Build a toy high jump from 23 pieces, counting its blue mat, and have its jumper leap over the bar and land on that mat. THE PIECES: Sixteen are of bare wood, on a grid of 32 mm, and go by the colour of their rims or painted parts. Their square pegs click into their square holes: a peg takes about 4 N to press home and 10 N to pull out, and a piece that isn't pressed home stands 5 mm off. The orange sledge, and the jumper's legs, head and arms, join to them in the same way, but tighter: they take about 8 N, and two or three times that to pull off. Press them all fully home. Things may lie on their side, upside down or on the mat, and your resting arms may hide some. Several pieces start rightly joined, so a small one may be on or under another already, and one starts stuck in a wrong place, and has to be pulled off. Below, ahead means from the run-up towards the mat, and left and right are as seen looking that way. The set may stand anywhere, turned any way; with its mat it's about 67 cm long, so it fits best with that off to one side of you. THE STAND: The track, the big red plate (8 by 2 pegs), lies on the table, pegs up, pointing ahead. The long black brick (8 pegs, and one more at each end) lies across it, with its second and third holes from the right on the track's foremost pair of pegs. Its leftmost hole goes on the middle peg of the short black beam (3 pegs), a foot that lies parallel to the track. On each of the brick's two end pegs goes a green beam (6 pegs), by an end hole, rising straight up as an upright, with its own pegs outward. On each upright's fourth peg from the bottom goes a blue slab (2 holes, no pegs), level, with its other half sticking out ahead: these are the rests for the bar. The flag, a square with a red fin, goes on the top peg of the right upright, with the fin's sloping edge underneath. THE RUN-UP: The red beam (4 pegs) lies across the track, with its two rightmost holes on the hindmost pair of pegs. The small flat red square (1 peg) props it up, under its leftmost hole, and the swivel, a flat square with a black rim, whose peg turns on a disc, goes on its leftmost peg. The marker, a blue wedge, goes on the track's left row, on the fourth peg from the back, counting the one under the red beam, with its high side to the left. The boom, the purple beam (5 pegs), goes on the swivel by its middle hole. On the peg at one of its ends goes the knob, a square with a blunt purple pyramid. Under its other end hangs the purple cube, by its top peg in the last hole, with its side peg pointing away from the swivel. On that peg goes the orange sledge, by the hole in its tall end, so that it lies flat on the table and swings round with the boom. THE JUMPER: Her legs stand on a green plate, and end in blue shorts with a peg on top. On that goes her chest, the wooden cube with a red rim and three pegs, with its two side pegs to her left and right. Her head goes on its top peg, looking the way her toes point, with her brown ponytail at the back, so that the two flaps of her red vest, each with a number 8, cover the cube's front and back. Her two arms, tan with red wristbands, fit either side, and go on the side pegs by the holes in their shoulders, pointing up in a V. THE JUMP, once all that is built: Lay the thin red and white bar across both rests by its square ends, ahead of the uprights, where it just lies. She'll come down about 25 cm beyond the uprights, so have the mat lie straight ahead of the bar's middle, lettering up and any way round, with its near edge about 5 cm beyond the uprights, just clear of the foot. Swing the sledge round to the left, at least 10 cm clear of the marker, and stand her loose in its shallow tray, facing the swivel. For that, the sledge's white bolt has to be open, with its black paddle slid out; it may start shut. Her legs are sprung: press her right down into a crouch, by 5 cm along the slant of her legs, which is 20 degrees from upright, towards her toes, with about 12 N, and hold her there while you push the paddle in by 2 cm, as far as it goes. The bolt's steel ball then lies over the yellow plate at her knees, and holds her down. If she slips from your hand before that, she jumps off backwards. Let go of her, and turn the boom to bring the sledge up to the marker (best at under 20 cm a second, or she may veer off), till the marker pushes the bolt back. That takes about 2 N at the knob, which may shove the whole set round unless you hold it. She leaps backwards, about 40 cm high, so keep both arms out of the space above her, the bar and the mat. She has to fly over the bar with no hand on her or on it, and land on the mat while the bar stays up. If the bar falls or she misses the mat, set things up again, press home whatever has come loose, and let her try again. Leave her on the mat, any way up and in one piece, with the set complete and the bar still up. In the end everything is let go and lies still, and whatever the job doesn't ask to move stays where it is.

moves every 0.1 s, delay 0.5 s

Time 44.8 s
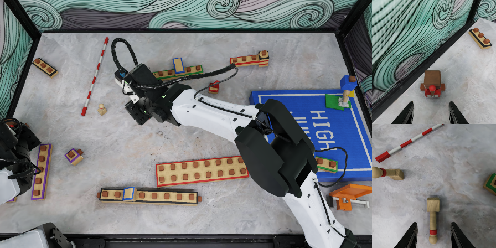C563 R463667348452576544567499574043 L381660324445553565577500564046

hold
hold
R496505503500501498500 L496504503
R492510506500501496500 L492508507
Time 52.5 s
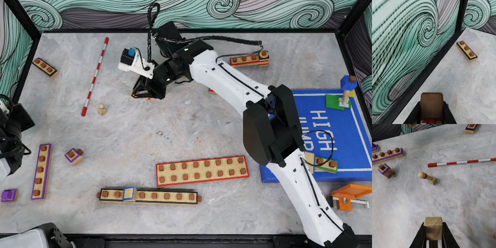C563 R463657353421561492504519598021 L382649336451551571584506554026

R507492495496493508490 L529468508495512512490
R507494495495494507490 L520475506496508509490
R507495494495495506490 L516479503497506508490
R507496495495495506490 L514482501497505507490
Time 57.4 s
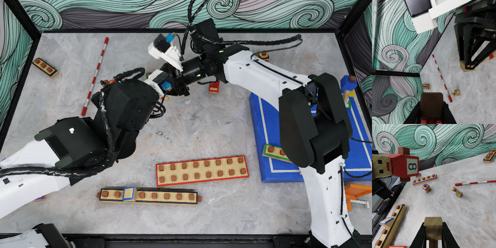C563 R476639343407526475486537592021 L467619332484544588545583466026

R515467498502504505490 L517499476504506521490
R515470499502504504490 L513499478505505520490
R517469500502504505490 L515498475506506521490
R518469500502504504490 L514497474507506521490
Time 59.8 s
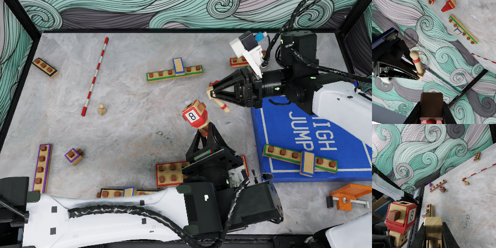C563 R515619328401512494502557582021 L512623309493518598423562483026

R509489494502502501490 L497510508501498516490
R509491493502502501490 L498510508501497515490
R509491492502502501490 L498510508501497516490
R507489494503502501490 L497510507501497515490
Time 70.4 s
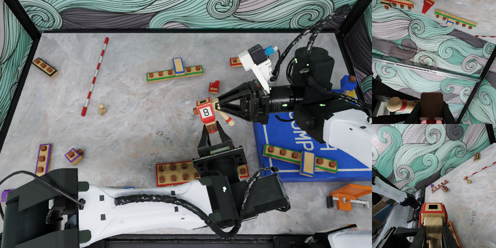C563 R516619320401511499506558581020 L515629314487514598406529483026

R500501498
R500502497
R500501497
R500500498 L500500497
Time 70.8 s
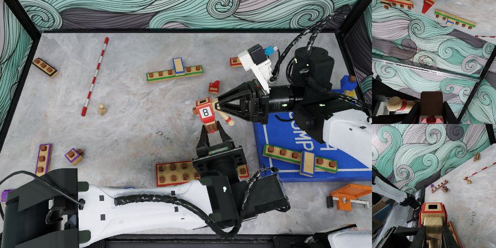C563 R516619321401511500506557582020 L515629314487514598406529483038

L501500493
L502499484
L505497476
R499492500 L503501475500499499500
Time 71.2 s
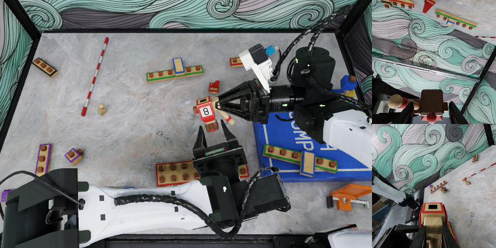C563 R517619321401511500506557582020 L515629314487513598406530483046

R498485502498499500490 L494507478499497499500
R498470504 L483510491499494496500
R498456506 L480509500499492492500
R498453504 L481508506499492490500
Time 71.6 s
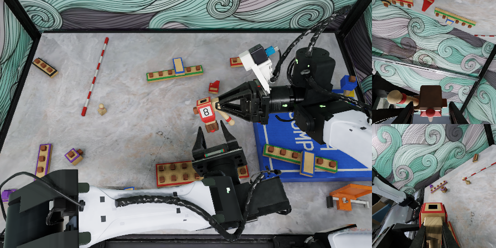C563 R517619321401511500507557582020 L516628312486513598406531483046

R500453501 L484510510499491488500
R501456498 L485513514498491487500
R501455498497500499490 L485516514498490486500
R501468497 L488516510497493490500
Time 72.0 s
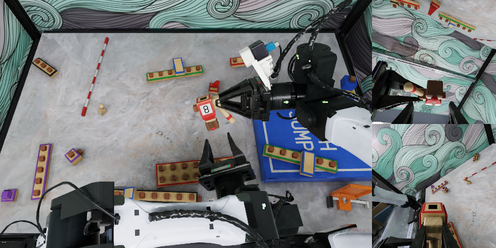C563 R516615321401511500507559581020 L517628305486513598409537482046

R510471502498503499490 L486517511498492487496
R519474508497506499490 L484519513498491485500
R518477510499506500490 L485514512498491485500
R523482514501508500490 L485512512498491484500
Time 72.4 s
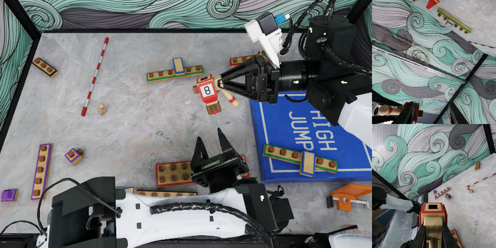C563 R516600323401511500506557582020 L513628308481513597416549477046

R528491517500510500490 L486511510499491483500
R534493522500512500490 L484511511499491482500
R539494524502513500490 L483510512500490481500
R538496523502513500490 L482510512500490481500
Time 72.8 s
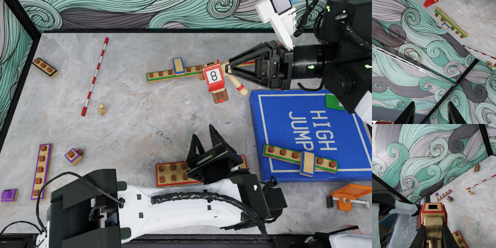C563 R520590324401511504510559580020 L510632312477515596424559472043

R536497521503512500490 L483509511500490480500
R530509518503510499490 L481510512501489478500
R526521515503509499490 L479510514502488476500
R516522510503505499490 L484508510501490480500
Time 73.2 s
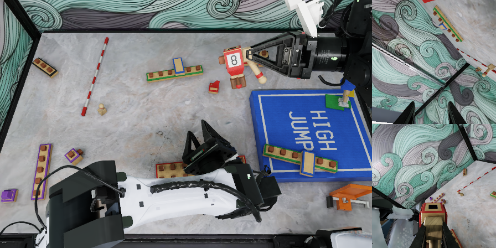C563 R529589330402512516520561577020 L506635315472517594435569468043

R509524507503503499490 L483508510502489479500
R503520505506501499490 L483509510503489477500
R501516504506500499490 L478512513504487475500
R500508503505500499490 L475513514504486474500
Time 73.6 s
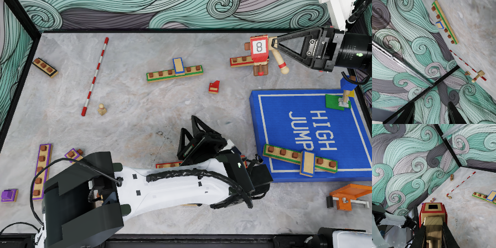C563 R541590336405512529530562573020 L502638320467520592450579465043

R500498504506500499490 L477512514505485472500
R500498504505500499490 L479511513506486472500
R501499503504500499490 L479511512506486472500
R501499503503500499490 L478512511507485472500
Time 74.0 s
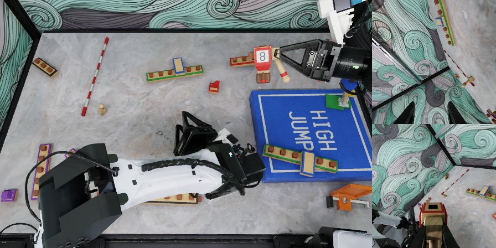C563 R544599337406512533533563570020 L497640323462522590469588465043

R501500502 L478512511507485472500
R500500502 L479513511508485472500
R500500502 L477515510508485473500
R500500502 L478515510509485472500
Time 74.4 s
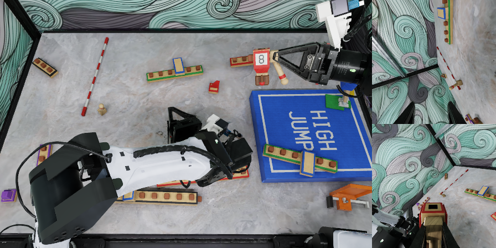C563 R544600337406512533533562571020 L490643328455526586494594468043

R500500502 L479516510510485473500
L479516510510485473500
L480516509511485473500
R501500502 L479516509511484473500
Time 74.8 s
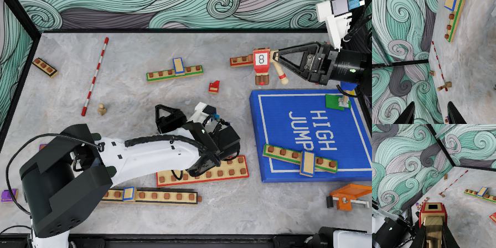C563 R544600337406512533533560573020 L483647332450530581519595477043

L480515508511484473500
L479515508512484473500
L478516507512484474500
L479516506512485474500
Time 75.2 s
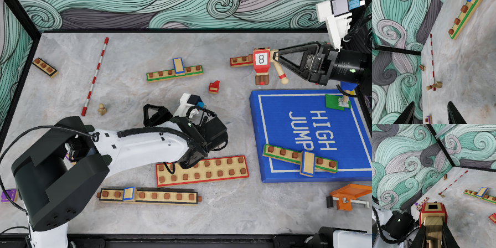C563 R545600337406512533533560573020 L475651336446533577542590490043

L480515507513485474500
L480514506513484474500
L480514506514484475500
L480514506514484475500
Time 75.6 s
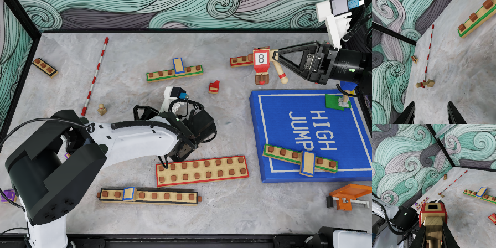C563 R545600338406512533533560573020 L468656338442537572560580508043

L479515504514484476500
L479514505514484476500
L480513504514484476500
L480513504515484476500
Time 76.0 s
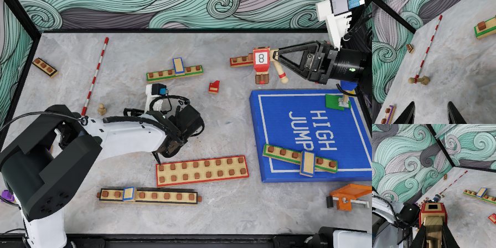C563 R545600338406512533534559573020 L461660340439540568572564527043

L481512503515485477500
L484511503513486479500
L487509502511488482500
L491507502510490484500
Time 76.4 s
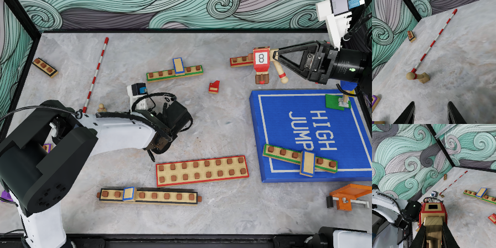C563 R545600338406512533534559573020 L453665341436543564577545546043

L492507500508492487500
L492507500506493488500
L492506500506493489500
L493505500504494490500
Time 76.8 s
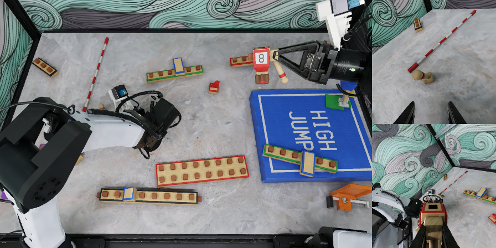C563 R545600338406512533534559573020 L446668342435546561575524562043

L493505500504495491500
L493505499504495491500
L495505499502496493500
L497503500501497494500
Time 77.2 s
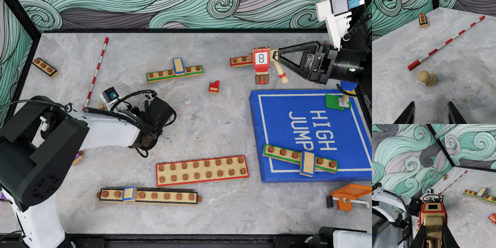C563 R545600338406512533533560573020 L443670342435547559571512569043

L499503500500498495500
L500502500500499496500
L500502500499499496500
L500502499499499497500
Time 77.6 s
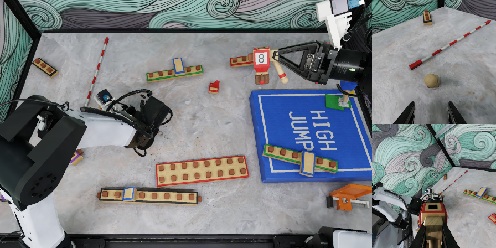C563 R545600338406512533533560573020 L441671343435548559568504573043

L499502499499499497500
hold
hold
hold
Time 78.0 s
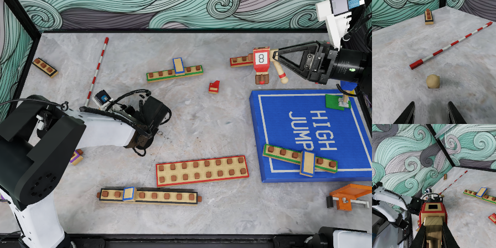C563 R545600338406512533533560573020 L441671343435548558567502574043

hold
L496503505
L492507509499501499500
L489510512
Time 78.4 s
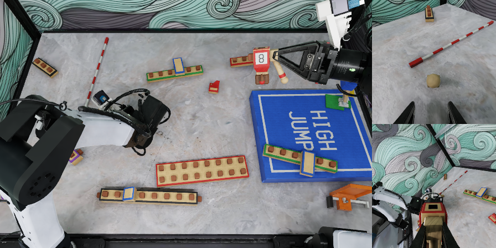C563 R545600338406512533533560573020 L441671343436550558567499574043

L489512512
L493513509499502502500
L495513507498503502500
L496515505497503503500
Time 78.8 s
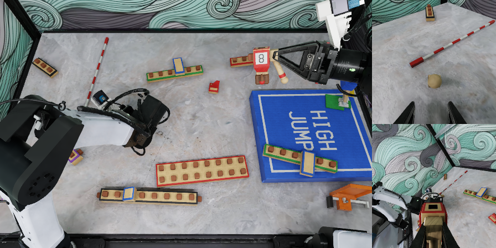C563 R545600338406512533533560573020 L440672343436551557566499575043

L494517504497502503500
L494517502497502503500
L494517502497502503500
L494516502497502503500
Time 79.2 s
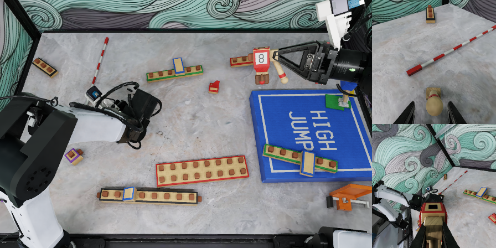C563 R545600338406512533533560573020 L437672347436552557565496576043

L496515502497502503500
L497515500496502503500
L498514498496502503500
L499513497496501503500
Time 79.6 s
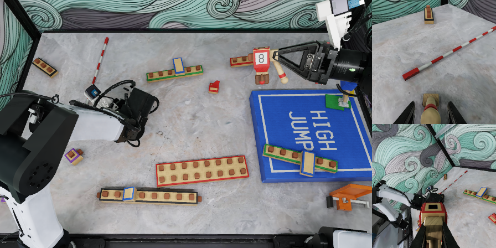C563 R545600338406512533533560573020 L435673349437551558566496575043

L499513497496501502500
L498513497496501502500
L499510498497501502500
L499505499
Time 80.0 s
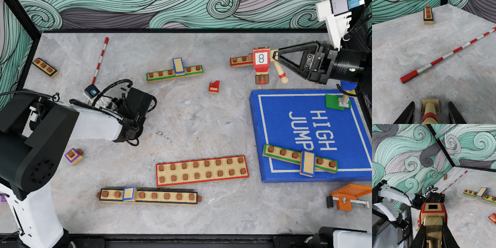C563 R545600338406512533533560573020 L434674350437551558566496575043

L500502499
hold
hold
L500500500500500500466
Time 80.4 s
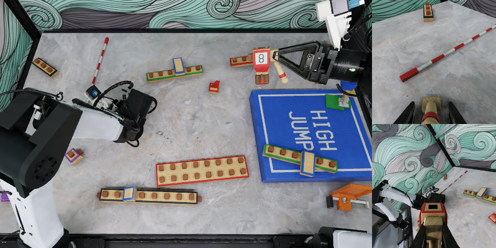C563 R545600338406512533533560573020 L434676349436551558567499575043

L500500499500500500466
L500500500500500500483
L500500500500500500489
L500500500500500500489
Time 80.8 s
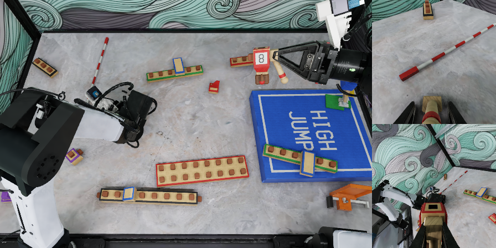C563 R545600338406512533533560573020 L434677349436552557567500574043

L500500500500500500489
hold
hold
hold
